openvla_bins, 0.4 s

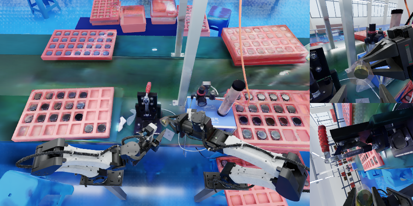R 68 78 855, -74 -27 62, 18 81 56, 22. L 20 117 823, 63 -63 44, 77 53 -35, 46. Camera 978, 0 -56 -83

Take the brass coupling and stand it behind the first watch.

128 128 128 128 128 128 51 136 119 135 128 127 128 119
